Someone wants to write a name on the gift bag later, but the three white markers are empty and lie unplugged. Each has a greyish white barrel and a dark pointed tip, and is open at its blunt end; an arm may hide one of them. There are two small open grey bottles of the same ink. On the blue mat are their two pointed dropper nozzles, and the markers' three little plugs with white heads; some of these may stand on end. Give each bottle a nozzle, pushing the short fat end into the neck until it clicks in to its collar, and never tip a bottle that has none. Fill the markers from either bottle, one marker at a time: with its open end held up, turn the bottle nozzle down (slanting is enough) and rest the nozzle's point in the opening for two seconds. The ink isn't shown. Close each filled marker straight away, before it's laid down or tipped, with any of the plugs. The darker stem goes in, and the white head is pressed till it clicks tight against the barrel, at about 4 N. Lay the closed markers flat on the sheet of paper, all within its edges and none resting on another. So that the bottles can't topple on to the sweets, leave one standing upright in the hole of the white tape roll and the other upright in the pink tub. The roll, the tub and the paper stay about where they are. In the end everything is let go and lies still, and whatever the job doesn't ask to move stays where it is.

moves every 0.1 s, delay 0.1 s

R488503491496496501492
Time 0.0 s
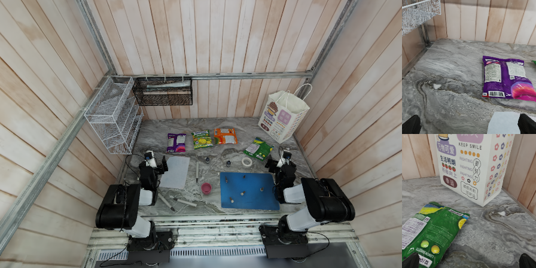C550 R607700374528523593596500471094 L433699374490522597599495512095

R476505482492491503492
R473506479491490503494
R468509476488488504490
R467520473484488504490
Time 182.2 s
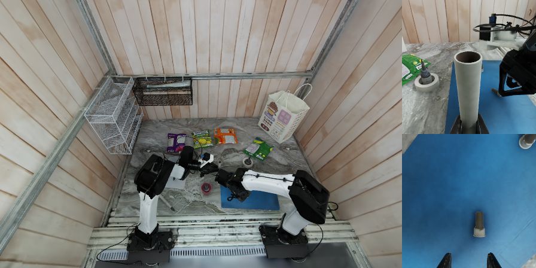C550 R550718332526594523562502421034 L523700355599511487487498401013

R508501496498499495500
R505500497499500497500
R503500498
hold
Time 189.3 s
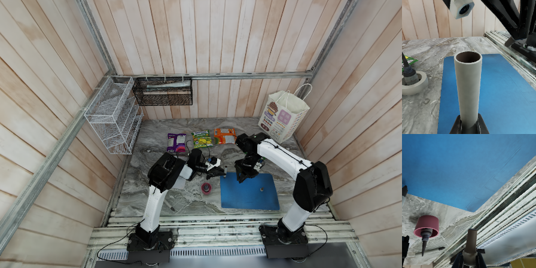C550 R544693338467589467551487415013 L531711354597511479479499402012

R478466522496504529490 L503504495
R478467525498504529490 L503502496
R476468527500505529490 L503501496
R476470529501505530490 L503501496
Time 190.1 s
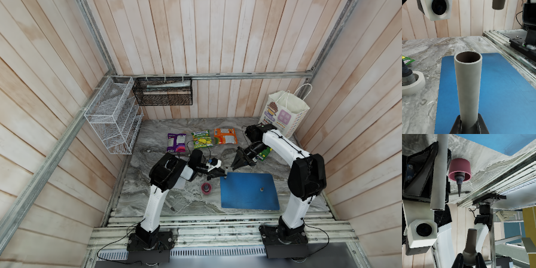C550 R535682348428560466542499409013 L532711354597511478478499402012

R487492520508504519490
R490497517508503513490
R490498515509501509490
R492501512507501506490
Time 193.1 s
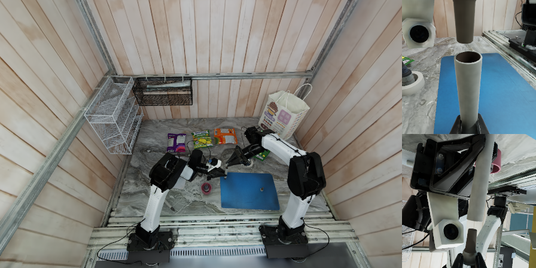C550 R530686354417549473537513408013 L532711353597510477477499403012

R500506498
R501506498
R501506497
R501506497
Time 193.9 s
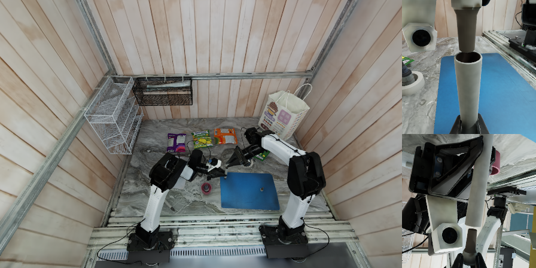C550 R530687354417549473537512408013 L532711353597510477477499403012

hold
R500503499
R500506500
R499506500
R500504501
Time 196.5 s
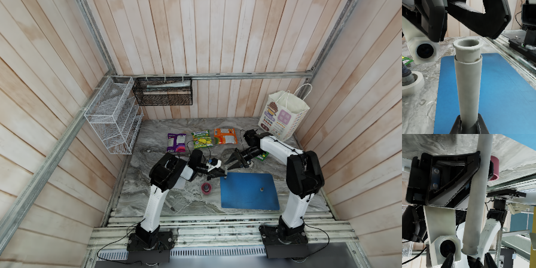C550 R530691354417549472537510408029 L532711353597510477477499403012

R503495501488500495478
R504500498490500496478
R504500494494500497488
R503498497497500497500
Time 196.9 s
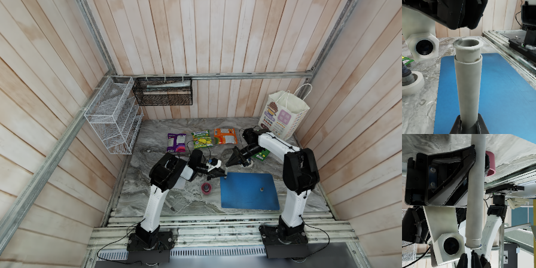C550 R530690354419548468537500407006 L532711353597510477477499403012

R503498499
R503498500
R502498500
hold
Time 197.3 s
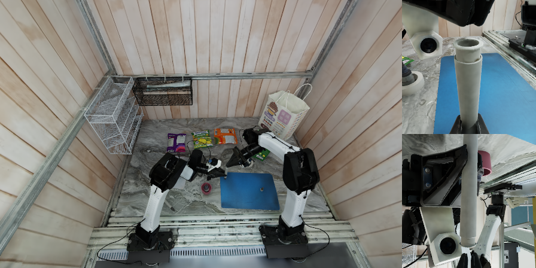C550 R530689354419549467537499407006 L532711353597510477477499403012

hold
hold
hold
hold
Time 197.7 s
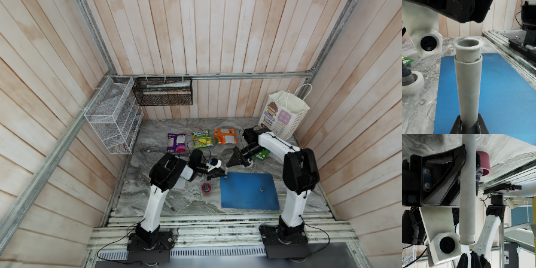C550 R531690354420550467537498407006 L532711353597510477477499403012

R500503501
R500507501
R500509501
R499512500
R503524499499499496500
R507535497498498492500
R511541496498498488500
R515545494498497486500
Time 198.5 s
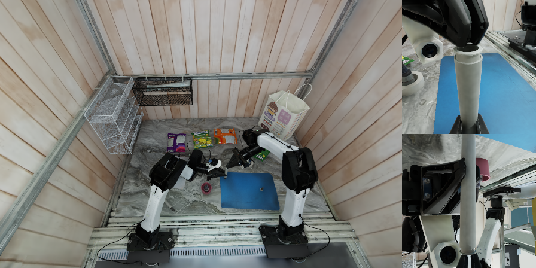C550 R531693354421550466537497407006 L532711353597510477477499403012

R519551493499496482500
R523560491498495478500
R523559491498495478500
R523559491498495478500
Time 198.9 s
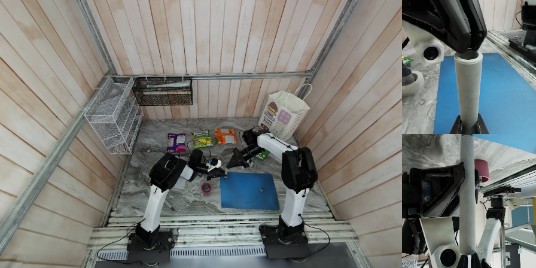C550 R531693354420549466537496407006 L532711353597511477477499403012

R523559492498495478500
R523559491498495478500
R518549493499496482500
R514539495500497486500
R510529496501497490500
R506519498501498494500
R502505499502499498500
R498492500502500502500
R498486500503500502500
R499480500
R499481499
R500484498
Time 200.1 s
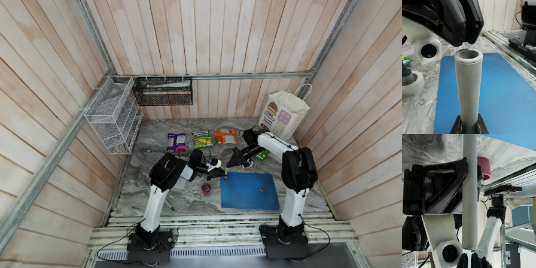C550 R531691355420549467537497407006 L532711353597510477477499403012

R500489496
R500490497
R500490497
R500490498
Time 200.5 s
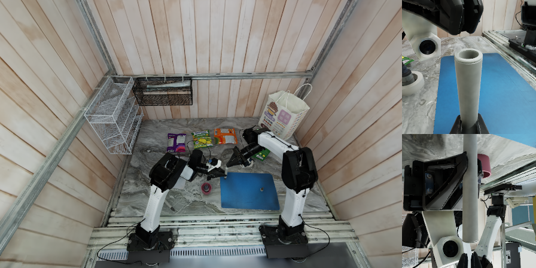C550 R531690355420549466537496407006 L532711353597510477477499403012

R499491498
R499494498
R499498499
hold
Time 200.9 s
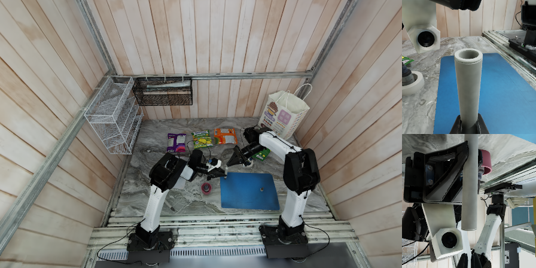C550 R531688354419550468537499407006 L532711353597510477477499403012

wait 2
R508498495500497493500 L500496500
R517494490501494486500 L500492499
R524497489503492479500 L500488500
R528502489504490476500 L500485500
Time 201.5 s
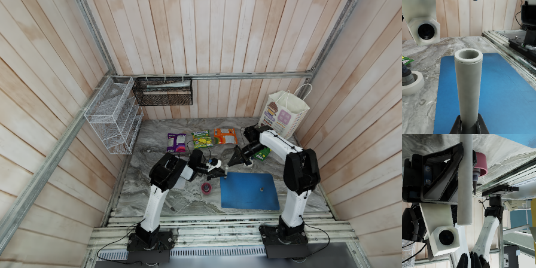C550 R534686354425557466540497408006 L532711353597511477477498403012

R529510489504490474500 L498480501499498501490
R528514491504489473500 L497476503500497501490
R528518492505490472506 L489469506497492504490
R527519493506490472506 L483463511496487506490
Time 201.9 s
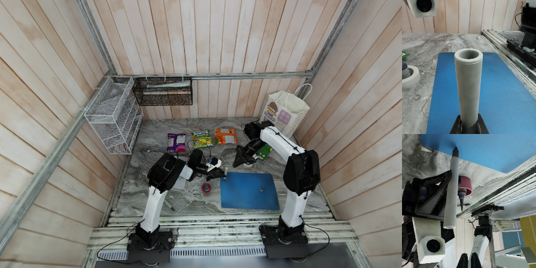C550 R540688352443574464547492412006 L531711352596514478479488403012

R528521494507490472507 L477461513495483508490
R529519496508491473500 L473464516495480510490
R529518496509492473506 L471475516494480511490
R530517496510493473500 L469483514492480513490
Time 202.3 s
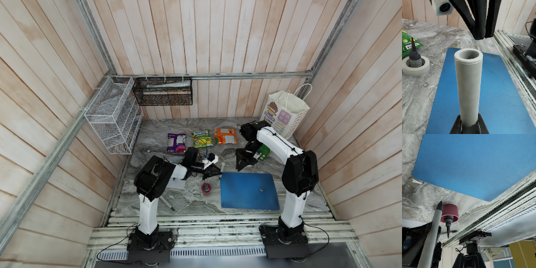C550 R546692350466587465553487416013 L523703353597524492497477403012

R529519496511493473505 L467491513492480513490
R529520499513494473500 L465495513491480514490
R528520501515494474505 L465497512492481514490
R528519503516494474505 L464497512492481514490
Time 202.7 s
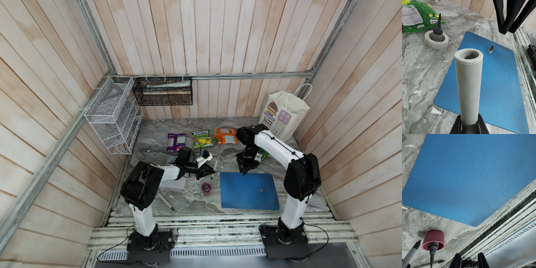C550 R552697346490595472557482420018 L513705355592539505520464409012

R528518504518494475506 L464497511493481515490
R527517505519495476500 L463496511493482515490
R527516506520495477505 L463496512493482515490
R526514508521495477500 L462496512493482516490
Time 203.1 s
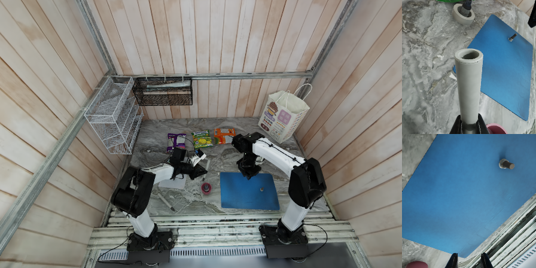C550 R559701343512598485560481422024 L502708356582555514542456421012

R526514508522495478505 L462493514493483516490
R525513508523495478500 L463489517494483516490
R525511508525494479506 L463487519495484516490
R524510509526494480505 L463488518495484517490
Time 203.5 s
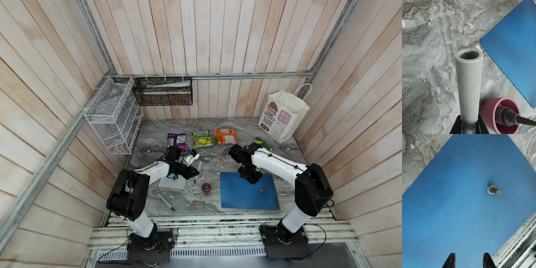C550 R564705341531595503563482425029 L491712356568571516562455436012

R524509509527494481506 L462489517495484517490
R523508509528495482500 L461490516494485518490
R522508507528494483505 L460491516494485518490
R521508505529494484500 L460493516493486519490
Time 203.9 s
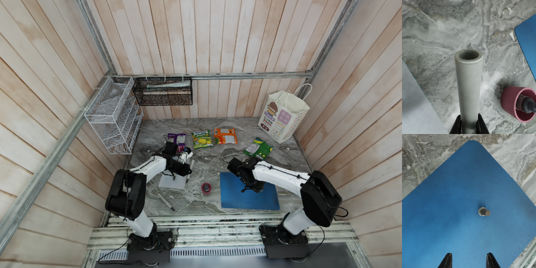C550 R570709338543588522567486427033 L481712358554583516577459450012

R521509504530494484505 L460498515492486519490
R521509504531494486500 L459500513490487520490
R520514508527496489500 L459499513490487520490
R520517511524497493500 L459498514491488520490
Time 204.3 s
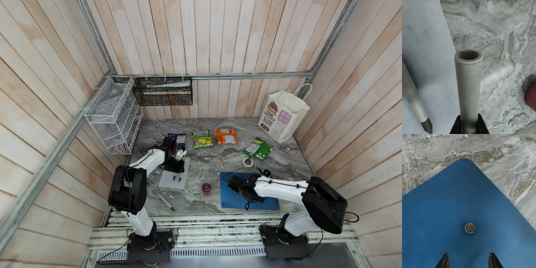C550 R578715334552572545572490432037 L469714361533594508590471468012

R512510514519499496500 L460497515491489520490
R505503514514499498500 L461498517491489520490
R500496514511500498500 L464498518491490519490
R502496510508500497500 L467498516492492518490
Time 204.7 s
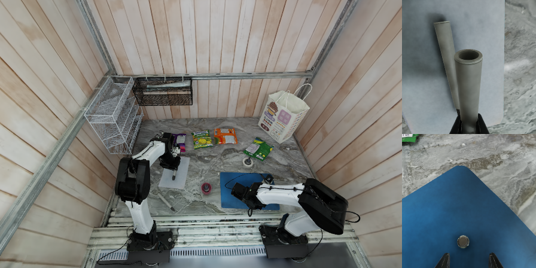C550 R579719336552567553573498432037 L459716365515599498597485480012

R504497507506500496500 L472496514493493515490
R505497506505500496500 L478498510496495512490
R505498505504500496500 L483499508499496508490
R505499502503500496500 L487500506501498506490
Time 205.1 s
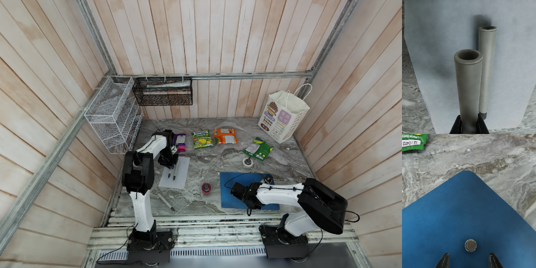C550 R579718337552564556573500432037 L453718367504599489599494486012

R504500501501500497500 L489500508502498504490
R502500500 L490501510502498504490
L491502510502498504490
L492502511503498503490
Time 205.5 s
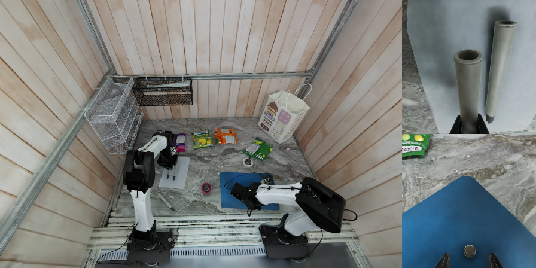C550 R580718338554562557573499432037 L452721366501599486599497487012

L493497512504499502490
L494494513505499502490
L494493513506499502490
L495493513506499502490
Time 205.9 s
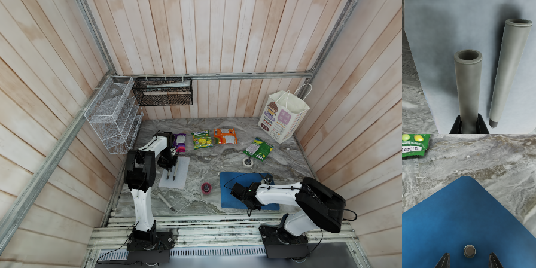C550 R580718338554562557573499432037 L451722366501599485599498488012

L495494513506499501490
L496493513505500501490
L496493512505500501490
L498494510504500501490
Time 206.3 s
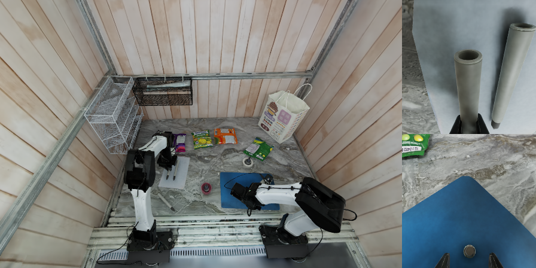C550 R580718338554562557573499432037 L450722367500599487599498488012

L499497505
L500498502
L500498501
L500498501
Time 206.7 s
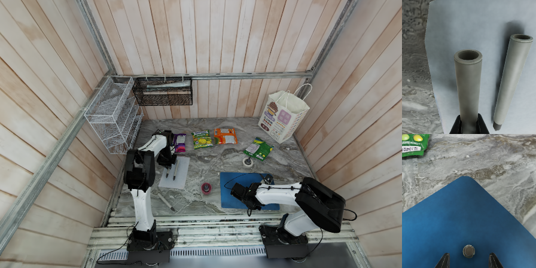C550 R580718337554562557573498432037 L450721369499599489599500488012

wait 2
R499504502 L499503500
R499507504 L498508500
R499510506 L498511499
R498512507 L498514496
R500512505 L498516493
R501512503 L498517491
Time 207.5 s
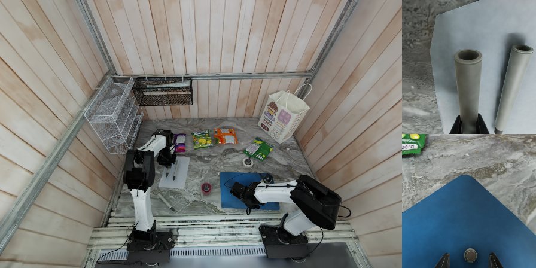C550 R580720339555562556572499431037 L449722370499600492599500489012

R502510500 L499514492
R502509500 L499515492
R503509500 L499515492
R504510500 L499514491497501500490
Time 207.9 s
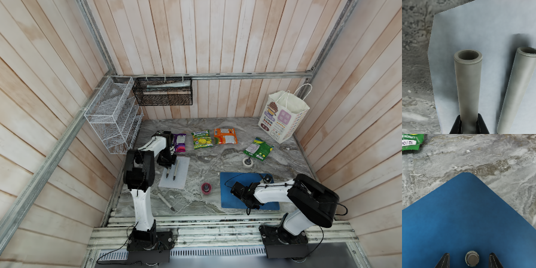C550 R581722339554562556572499431037 L449724370500600493599500489012

R504511500 L499513491497501500490
R503508500 L499511491496501500490
R501505500 L499510491496501500490
R501503500 L499510491496501500490
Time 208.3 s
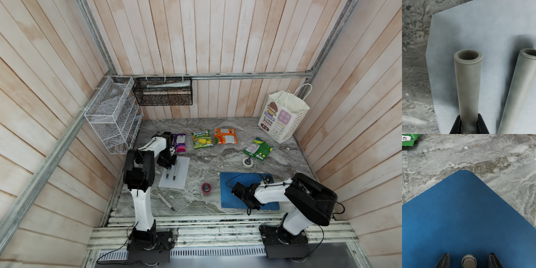C550 R582724340554562556572499431037 L449725370500600493599500489012

R501503500 L500509491496501500490
R501503499 L500509492497501500490
R501503499 L500507494
R501502499 L500504497
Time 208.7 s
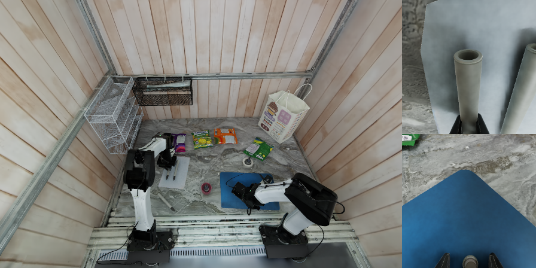C550 R582725340554562556573499431037 L449727368499600490599500488012

hold
hold
hold
hold
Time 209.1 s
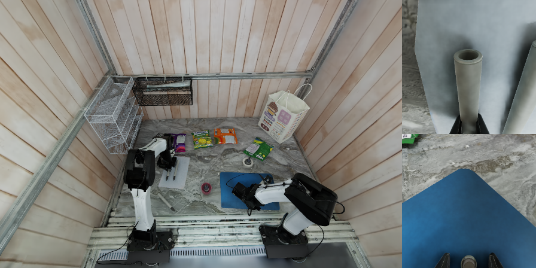C550 R582725340554562557573499432038 L449727368499599490599500488012

R500500499500500500484
R500500499500500500484
R500500499500500500490
hold
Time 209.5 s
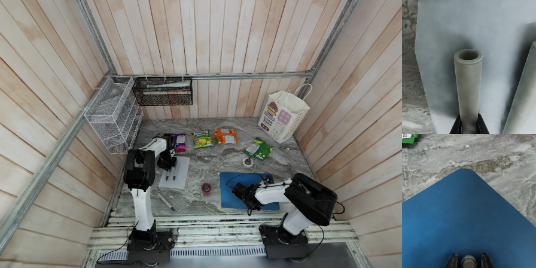C550 R582725339554562557573499432024 L449727368499599490599500488012

hold
hold
R501500500500500500494
R501500500500501500494
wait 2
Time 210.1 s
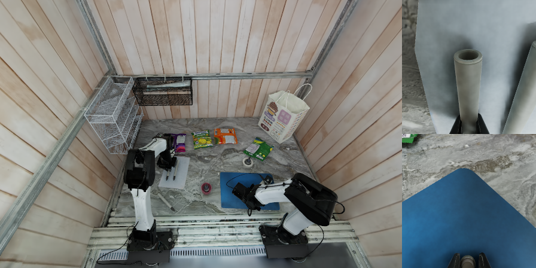C550 R582725339554562557573499432019 L449727368499599490599500488012

hold
hold
R499499500500500500481
R499499500500500500481
R499500501500500500492
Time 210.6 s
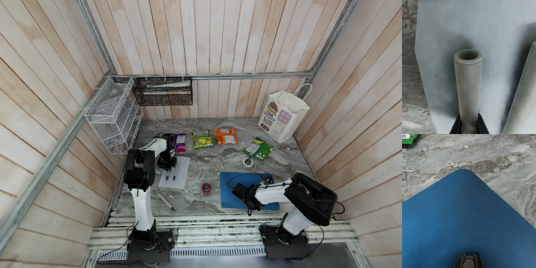C550 R583725339554562557573498432009 L449727368499599490599500488012

R499500501500500501492
R499500501500500501492
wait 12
R500495498 L500500500500500500514
R502489495499500500492 L500500500500500500512
R503489492491501500492 L500488497500500500511
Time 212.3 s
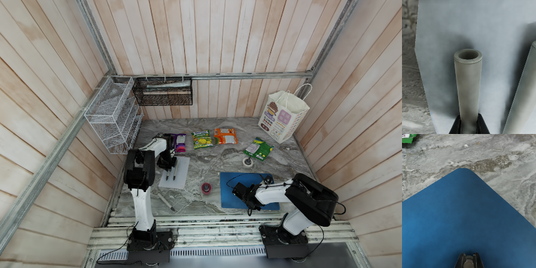C550 R582725339553563556573500432009 L449727368499599490599500488018

R506491489483502498492 L500475495
R506496489476501498492 L501466493500493500500
R508499488472500497492 L502459492501486500500
R507500488471499499492 L502465483502480500500
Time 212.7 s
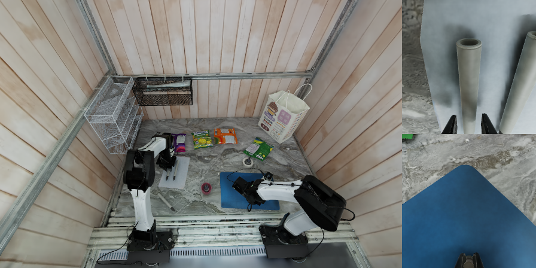C550 R581722339551574545571493430009 L449722367499599489600500492024

R505501488470498500492 L502475472501476500500
R504502488470497502492 L503485460500473499500
R504504488469496504492 L503492453499472499500
R503505487470495506492 L504494453500472499506
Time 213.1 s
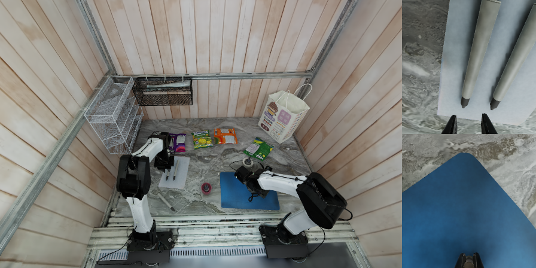C550 R580721340545586525572482433009 L448716357501599489599501515024

R502504487470495508492 L505494456502472499506
R500504487472494511492 L505494457502471499506
R500504488473494512492 L505495457502471499500
R499504488475494514492 L505496457501471498500
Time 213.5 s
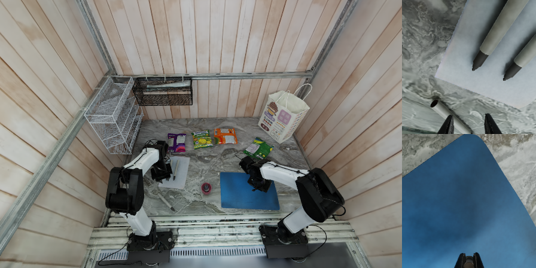C550 R580721341533594506576477439009 L448714343503599490591501541031

R498504488476494516492 L505497456501472498500
R497503489478494518492 L505497457500472498500
R497503489481494518492 L505498460499473499500
R497503489485494514492 L505499471499480499500
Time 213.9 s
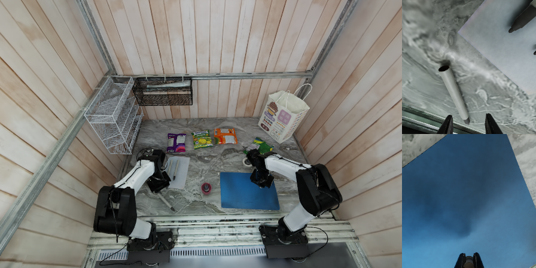C550 R580722342515598490581482444009 L448713330507600494577499564031

R497503489487495514492 L505508476498485499505
R498503490488495513492 L504514479497489499505
R498503492489496513492 L504517480497491499500
R499502492491497509492 L504512487499494499500
